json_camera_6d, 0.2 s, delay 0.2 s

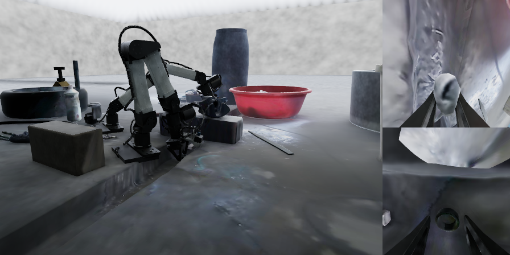R -41 121 1131, 20 93 30, -36 36 -86, 59. L 156 -77 1521, 45 87 22, 86 -36 -36, 30. Camera 394, -1 -97 -23
{"right": {"position": [-0.041, 0.121, 1.131], "rotation": [0.912, -0.067, -0.405, -0.357, 0.358, -0.863], "gripper": 0.059}, "left": {"position": [0.156, -0.077, 1.521], "rotation": [0.234, -0.349, 0.908, 0.861, -0.359, -0.360], "gripper": 0.030}}

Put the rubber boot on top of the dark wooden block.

{"right": {"position": [-0.042, 0.124, 1.134], "rotation": [0.906, -0.049, -0.420, -0.376, 0.362, -0.853], "gripper": 0.050}, "left": {"position": [0.156, -0.077, 1.521], "rotation": [0.234, -0.348, 0.908, 0.860, -0.361, -0.361], "gripper": 0.000}}
